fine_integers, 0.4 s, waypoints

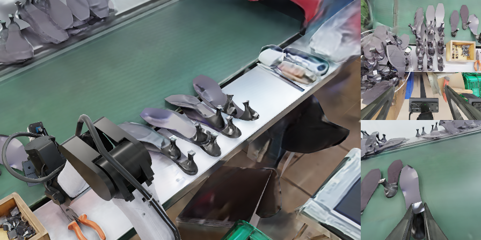R 561 -213 56, 89 -11 -44, -20 -97 -14, 18. L 273 272 339, 49 -1 -87, 1 -100 2, 92. Camera -192 16 878, 51 -51 -69, -69 -72 1
56071,-21282,5571,-26235,3801,-16539,1753,27332,27155,33915,30266,193,7900,9180

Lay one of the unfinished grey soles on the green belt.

56145,-21374,5682,-26249,3807,-16531,4626,27342,27153,33935,30261,194,7915,9180
